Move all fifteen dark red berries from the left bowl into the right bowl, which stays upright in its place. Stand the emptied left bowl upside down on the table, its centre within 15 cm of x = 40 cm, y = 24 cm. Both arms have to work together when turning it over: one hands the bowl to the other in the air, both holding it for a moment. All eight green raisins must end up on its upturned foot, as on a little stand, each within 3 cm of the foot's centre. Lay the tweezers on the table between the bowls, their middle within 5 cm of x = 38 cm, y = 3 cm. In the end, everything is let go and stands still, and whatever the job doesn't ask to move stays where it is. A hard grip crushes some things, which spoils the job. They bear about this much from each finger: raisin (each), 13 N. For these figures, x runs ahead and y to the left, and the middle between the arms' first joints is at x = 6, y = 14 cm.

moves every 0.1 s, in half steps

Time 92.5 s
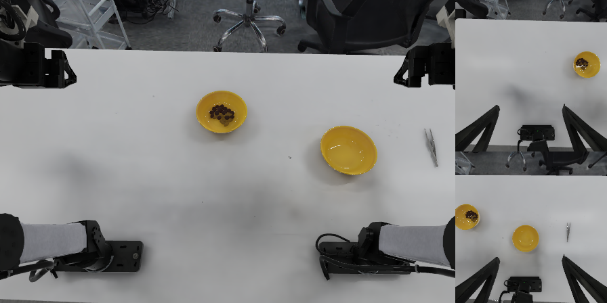C562 R589600343499588547600501501092 L414600342500588547600499501092

L523518508497506502460
L546534515494510502460
L564546522492512503460
L544532515494506502469
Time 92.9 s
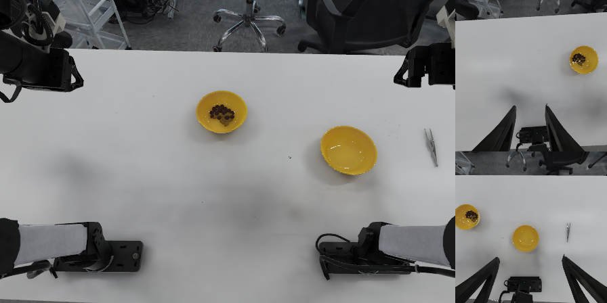C562 R589600343499588547600501501092 L422605345504589545600500492033

L541534515494504502482
L547536520494506502500
L562546523491508502500
L542536516492504503500
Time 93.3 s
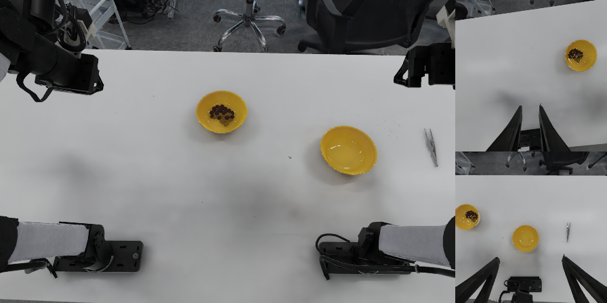C562 R589600343499588547600501501092 L431612348505591540599501485023

L544536515492504503500
L549536519495506504500
L562546523492510503500
L542538516492504503500
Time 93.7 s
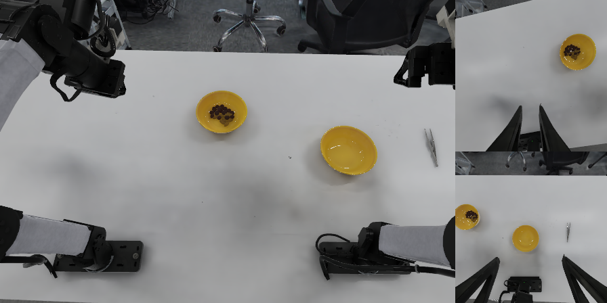C562 R589600343499588547600501501092 L440618350506593536598502478023

L544536515492504503500
L552538519494506502500
L564546522492510503500
L544538515492506503500
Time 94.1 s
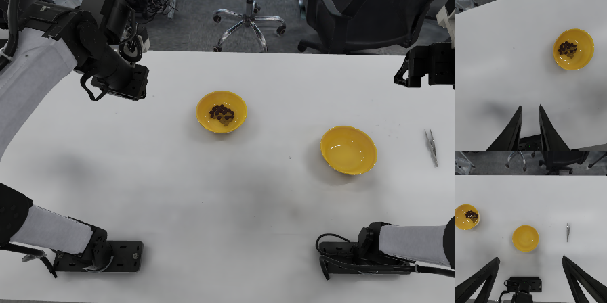C562 R589600343499588547600501501092 L449625353507595532596503472023

L544536515492506503500
L552536519495508504500
L566546525494512502500
L548530521497508502500
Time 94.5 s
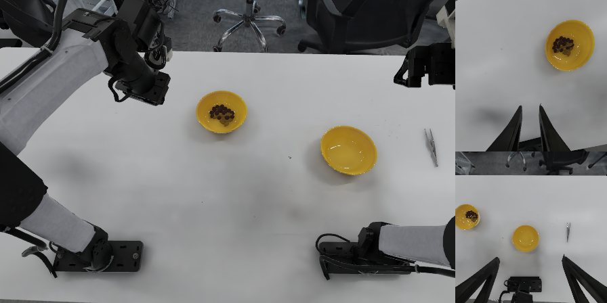C562 R589600343499588547600501501092 L456632355507596527594503466023

L548524521498506501500
L558522527500508500500
L571528535498512501500
L553518528498508501500
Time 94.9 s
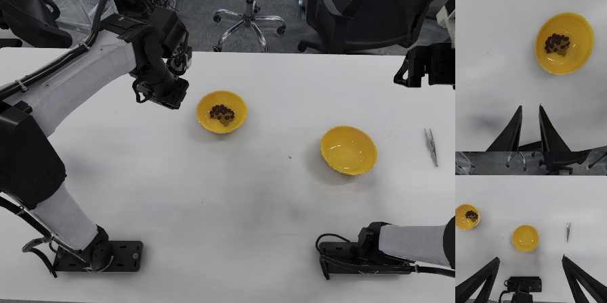C562 R589600343499588547600501501092 L465641357505598521591504459023

L554518529500508500500
L561518532500510497500
L575528534499512498500
L556522525499510498500
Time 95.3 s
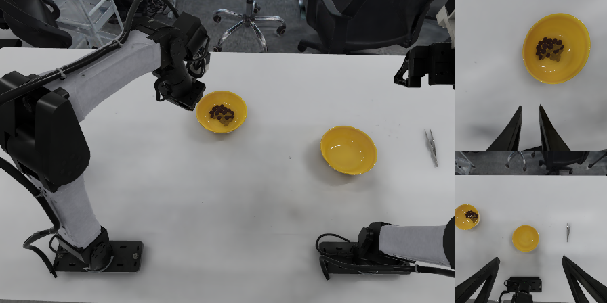C562 R589600343499588547600501501092 L473647361505598517588504453023

L559520526499510498500
L565518531499512498500
L571526529496514498500
L558526517494512499500
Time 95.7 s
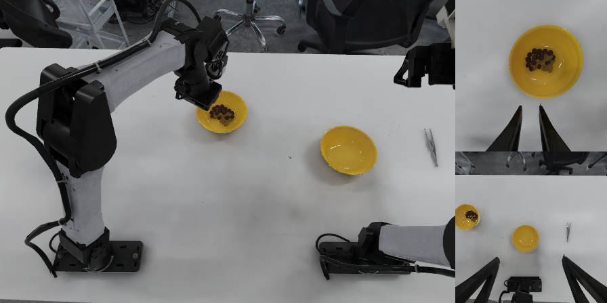C562 R589600343499588547600501501092 L482653365504599515586504449023

L542526513499510498500
L534520512502508496500
L530520510502508496500
L526520508500508497500
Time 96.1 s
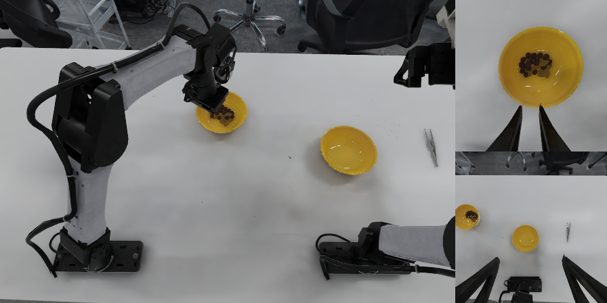C562 R589600343499588547600501501092 L486657366504599514585504447023

L525520506500506497500
L524518505499506496500
L524516505499506496500
L522518503499506496500
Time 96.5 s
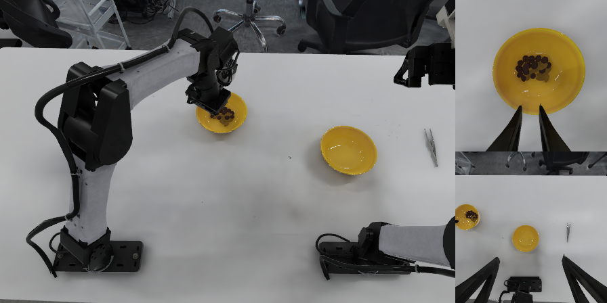C562 R589600343499588547600501501092 L487660367505599514584503446023

L522518503500506497500
L520516500500506497500
L516512498
L512510496
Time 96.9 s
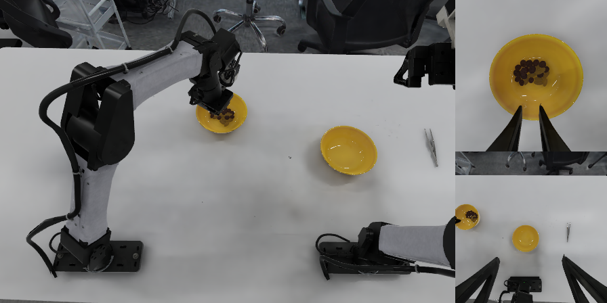C562 R589600343499588547600501501092 L489661368506599515583503445023

L509510496
L509510496
L509510496
L509508496
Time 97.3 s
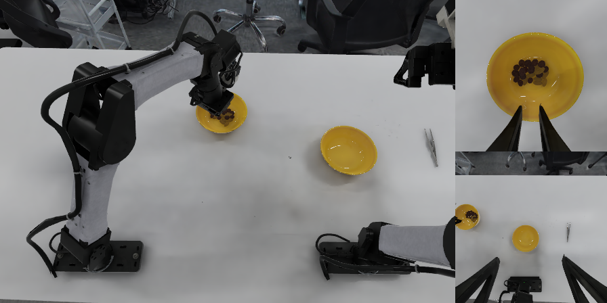C562 R589600343499588547600501501092 L489662367506599514583503444023

L506504498
hold
hold
hold
hold
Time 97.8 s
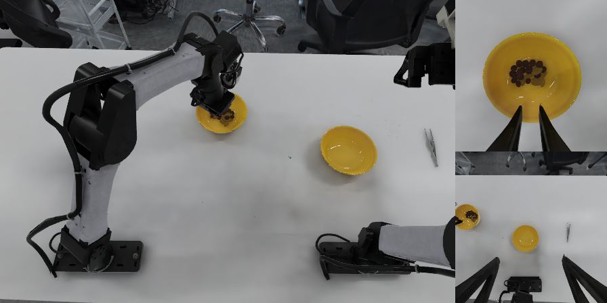C562 R589600343499588547600501501092 L490662367506599514582502443023

L493512490487500510484
L487524482475500516484
L491528484476500515494
L495524494487500510500
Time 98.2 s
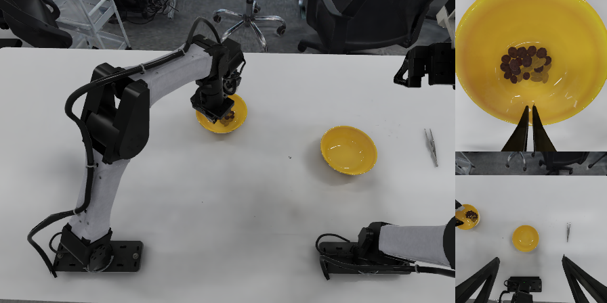C562 R589600343499588547600501501092 L487668363498600500582502443004

L496514495
L495510494
L482506476
L470500460
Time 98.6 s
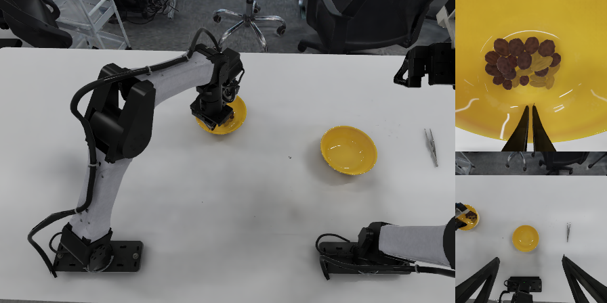C562 R589600343499588547600501501092 L485675360495600497582502443003

L468478457
L476458468506500495500
L482456476508500494500
L490462487508500494500
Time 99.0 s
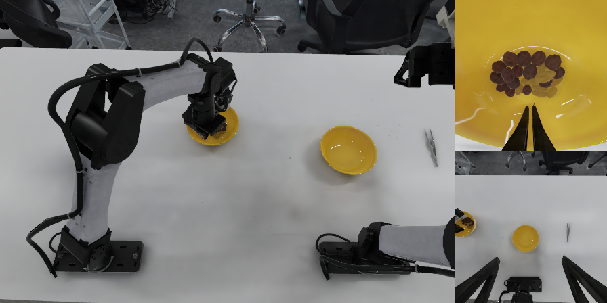C562 R589600343499588547600501501092 L481674354495600496582502443003

L490468487506500495500
L492470489506498495500
L492468489506498495500
L492468489506498495500
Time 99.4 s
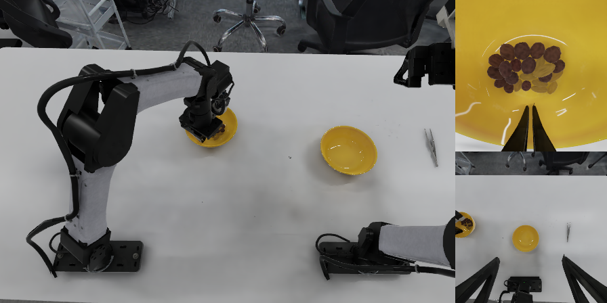C562 R589600343499588547600501501092 L479674351495600496582502443003

L492470489506498495500
L492470489508498497500
L494470492508498497500
L495470496506498498500
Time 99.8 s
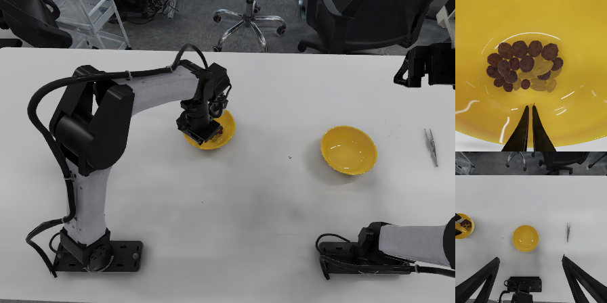C562 R589600343499588547600501501092 L478674349495600496582502443003

L498470501508500497500
L500472503508500497500
L500472503508498497500
L500470503508498497500
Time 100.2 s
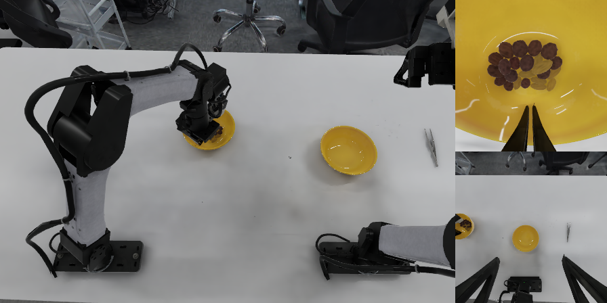C562 R589600343499588547600501501092 L478673349496600497582502443003

L501474504505498496500
L500486503
hold
hold
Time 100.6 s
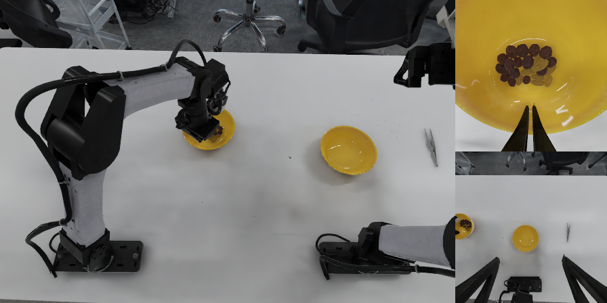C562 R589600343499588547600501501092 L478671350497600499582502443003

L503492508
L509484516
L516470525509500496519
L519464533516500491519
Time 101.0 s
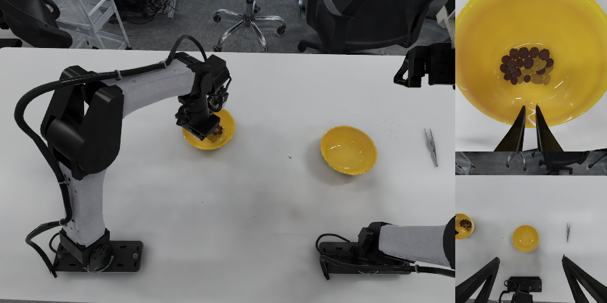C562 R589600343499588547600501501092 L479668350497600499582502443017

L516452525520498487509
L520430530530500477500
L514444519522500483500
L504474505510500493500
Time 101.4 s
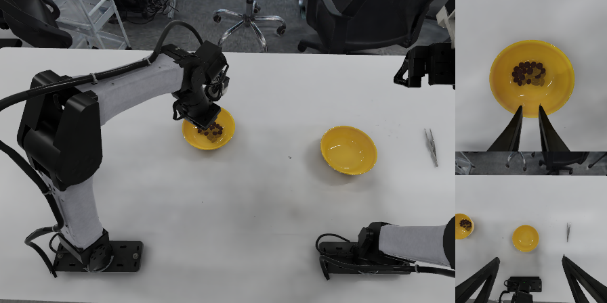C562 R589600343499588547600501501092 L482658355507599513582502443022

L500506500
L499514498
L500510500
L500510500
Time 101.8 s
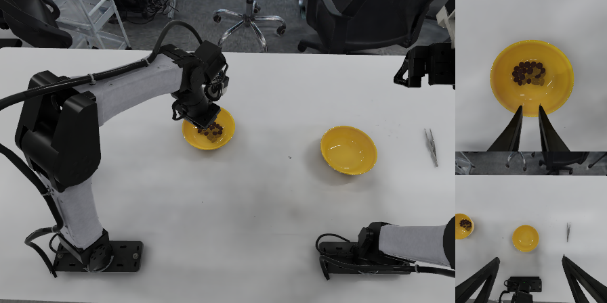C562 R589600343499588547600501501092 L481658354507599513582502443022

L500510500
L500508500
L498508501
L500506500
L500506500
L500506500
L500506500
L500506500
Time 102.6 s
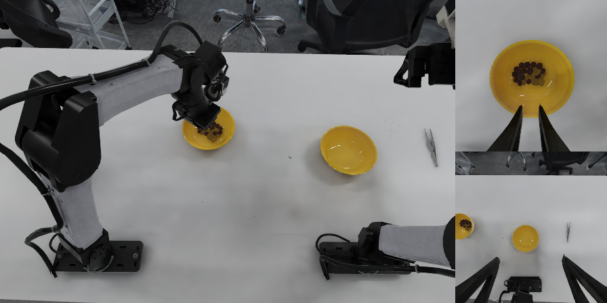C562 R589600343499588547600501501092 L481659354507599514582502443022

L500504500
L500502500
hold
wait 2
L505504504500516503500
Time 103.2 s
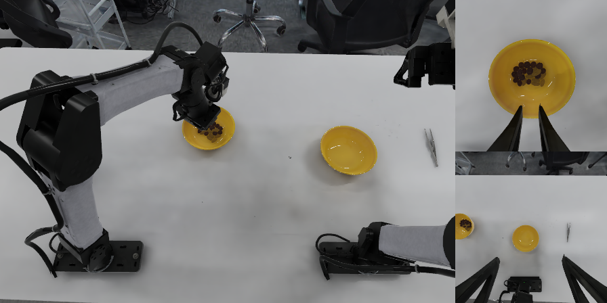C562 R589600343499588547600501501092 L481659354507599513582502443022

L510508507499532506500
L517508512498546507500
L522500516500554507500
L524494519502560503500
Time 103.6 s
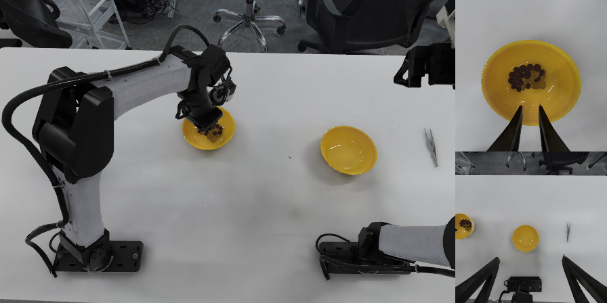C562 R589600343499588547600501501092 L482663356504599509570504428022

L526494518502562503500
L525496516501562504500
L526498515501562504500
L528498514501562504500
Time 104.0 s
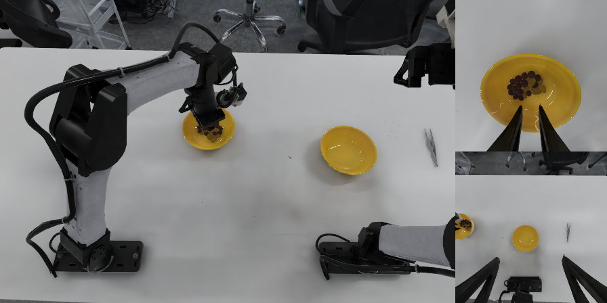C562 R589600343499588547600501501092 L485665358503600507547505412022

L528498514501564504500
L526500515501562504500
L524502515500562503500
L520506513500550503500
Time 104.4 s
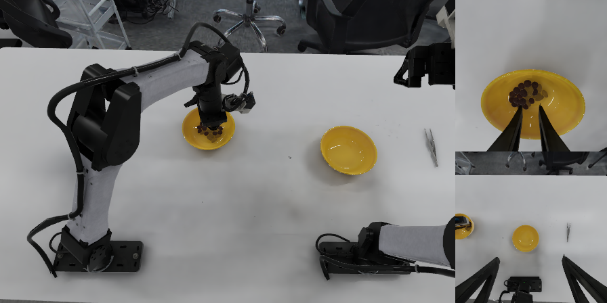C562 R589600343499588547600501501092 L488667359501600504521504402022

L514508509500536503500
L514508505498526501500
L512506506500520500500
L510504507500518500500
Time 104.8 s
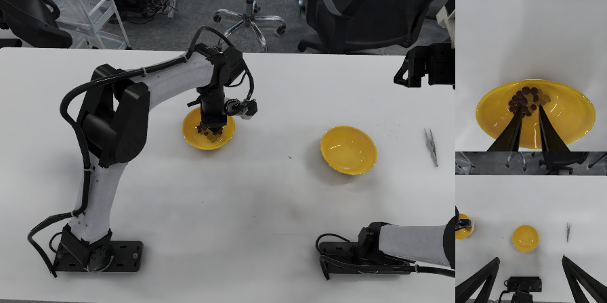C562 R589600343499588547600501501092 L488670360500600502509502400022

L510504507500516500500
L510502507500514500500
L511496504502510499500
L509492506502508499500
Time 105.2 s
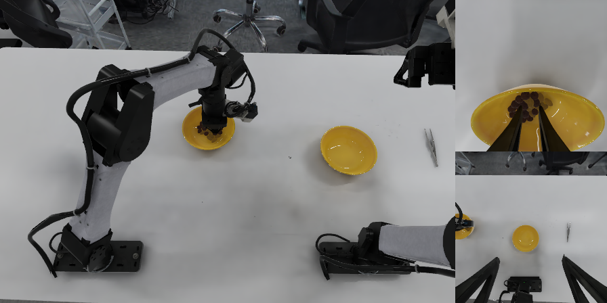C562 R589600343499588547600501501092 L489672360499600501505501400022

L509488506503506498500
L509488506503506498500
L508490504
L508488504
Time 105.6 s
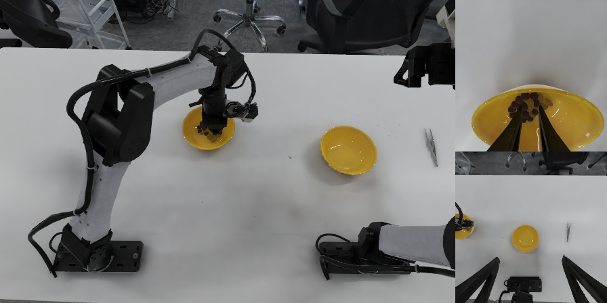C562 R589600343499588547600501501092 L489672360499600501503502400022

L506490505
L505492504
hold
hold
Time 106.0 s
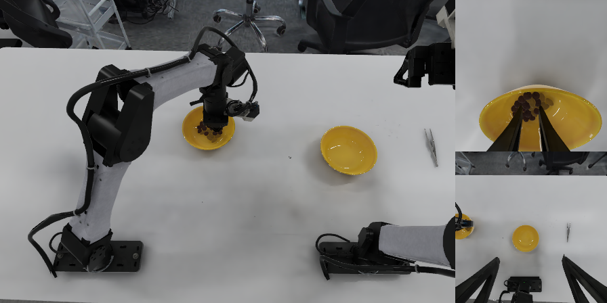C562 R589600343499588547600501501092 L490671361500600503502503400022

hold
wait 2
L499506498498490501493
L499512498498480501493
L499512498498478501500
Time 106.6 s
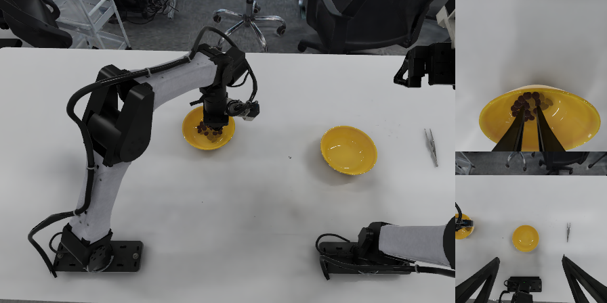C562 R589600343499588547600501501092 L490671361500600502505502400015

L498518497497474502500
L495522496497470502500
L495522496497472502500
L495518496497480502500
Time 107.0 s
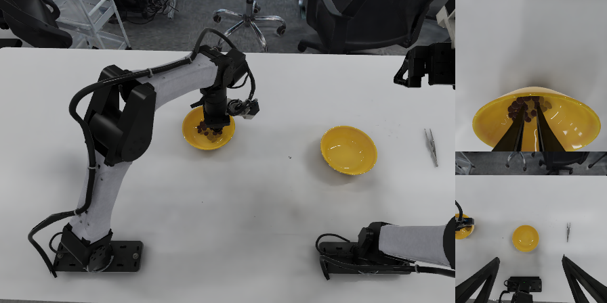C562 R589600343499588547600501501092 L490672360499600501515502401015

L495516496497486502500
L495514496498490501500
L496512498498492501500
L495512496498494501500
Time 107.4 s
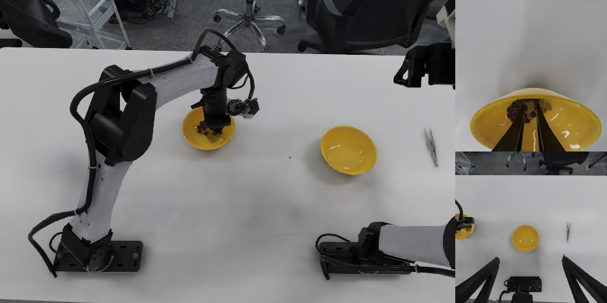C562 R589600343499588547600501501092 L490673360499600501518501402015

L495512496
L495512496
L495510496
L495506496
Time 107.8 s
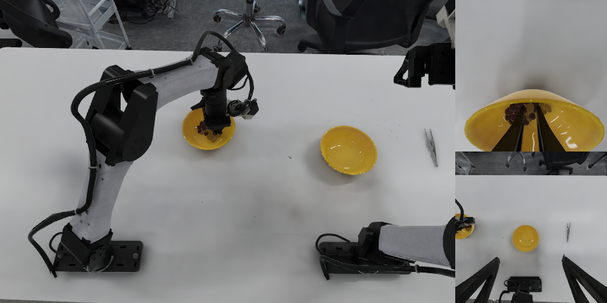C562 R589600343499588547600501501092 L490674360499600501520501402015

L496504498
L499502498
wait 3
L499500498498500501494
L499500498498500501494
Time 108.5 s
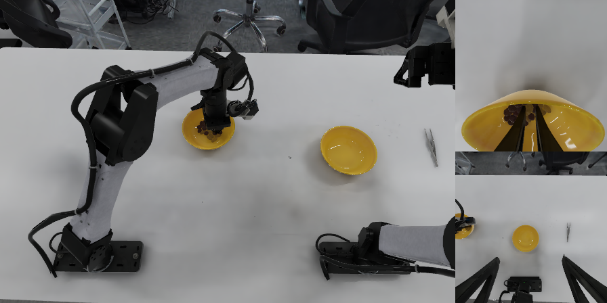C562 R589600343499588547600501501092 L490674360499600501520501402013

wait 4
L504472505506500495500
L507442510513500490500
L511414514519500486500
L512386516524500482500
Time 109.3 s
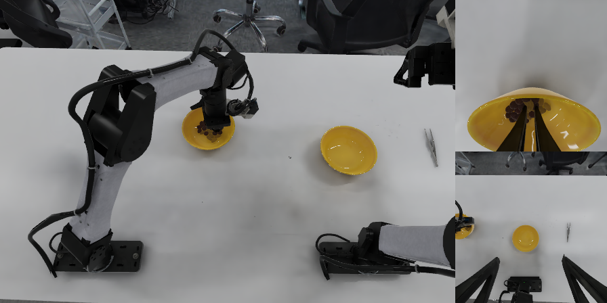C562 R589600343499588547600501501092 L490673360499600501520502402010

L512396516522500483500
L508422511516500488500
L505452506510500493500
L505462506508500494500
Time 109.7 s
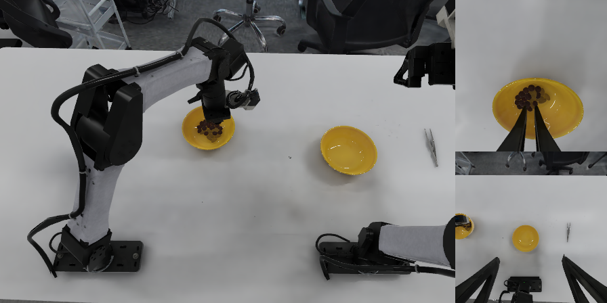C562 R589600343499588547600501501092 L491664362504600508520507402010

L505462506508500494500
L505462506508500494500
L505462506508500494500
L505466506508500494500
L505478506505500496500
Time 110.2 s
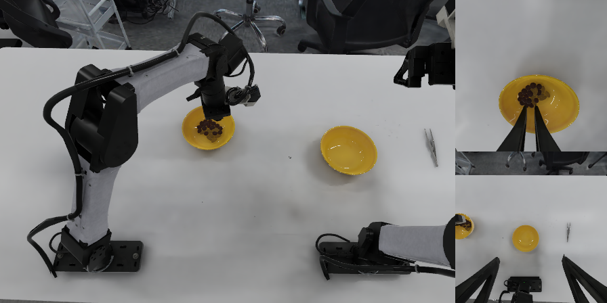C562 R589600343499588547600501501092 L491660362506599511520509402010

L502490503
L502498503
hold
hold
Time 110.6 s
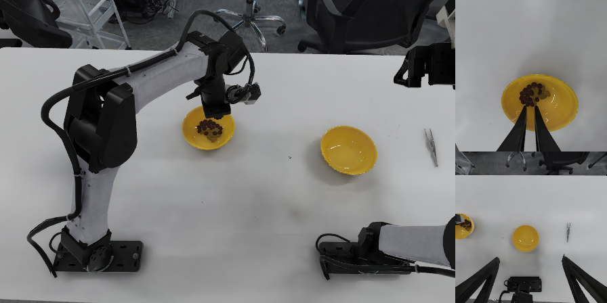C562 R589600343499588547600501501092 L491659362506599511520510403010

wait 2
L500504500
L500504500
L496524495495500504500
L492538493490498507500
L489550488486498511500
L490548490487498510500
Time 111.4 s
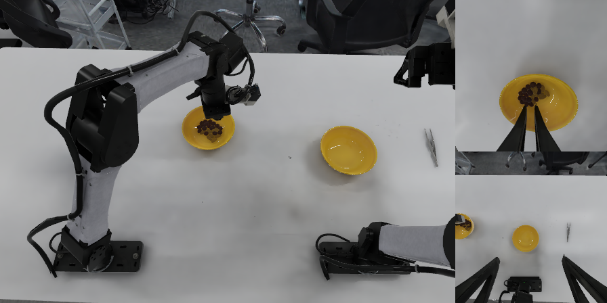C562 R589600343499588547600501501092 L491661362505599509520508402010

L494548495490498507515
L495542496492500506515
L494546495490500507507
L494550495490500507500
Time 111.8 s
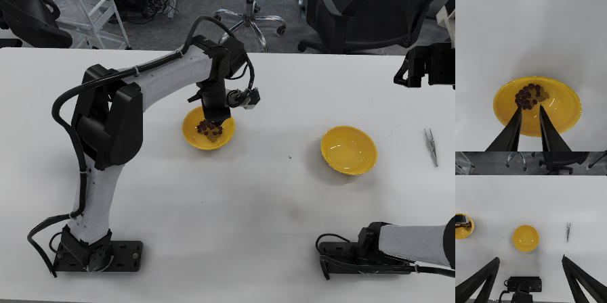C562 R589600343499588547600501501092 L491664361503600507520506402024

L494548495492500506500
L494544495492500506500
L494544495492500506500
L495544494492500506500
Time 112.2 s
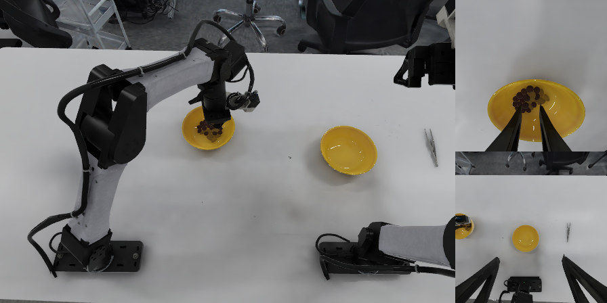C562 R589600343499588547600501501092 L490667361501600505520504402024

L495538496494500505500
L495532496495500504500
L495530496495500504500
L496530495495500504500
L496530495495500504500
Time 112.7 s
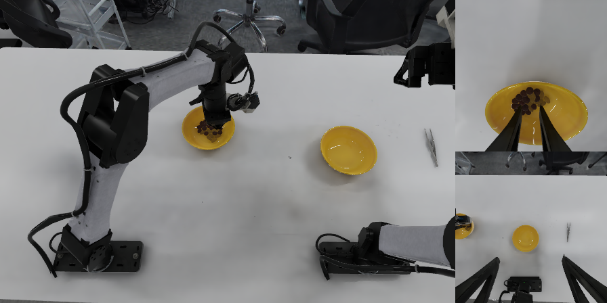C562 R589600343499588547600501501092 L490668361501600504520504402024

L494528495495500504500
L494520495495500504500
L495512494
L496508495
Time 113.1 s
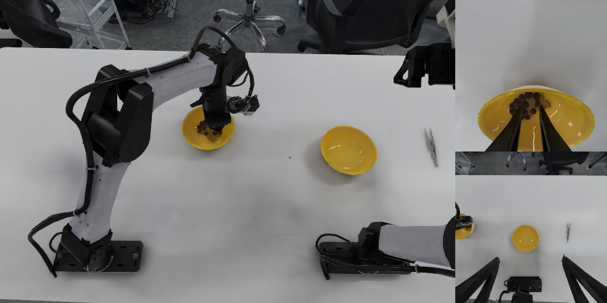C562 R589600343499588547600501501092 L490671361500600503520503402024

L496504495
L498502497
hold
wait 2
L500506500499500498491
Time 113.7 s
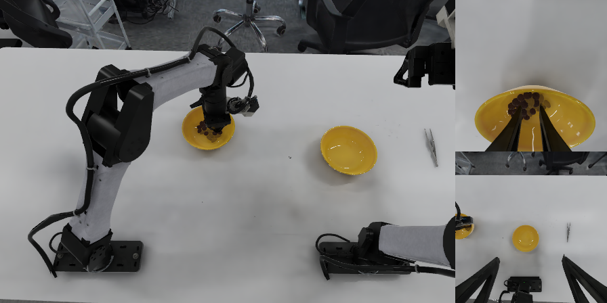C562 R589600343499588547600501501092 L490671360500600502520502402022

L500512500499500496491
L499518498498500494495
L502516499500500493500
L503508500500500493500
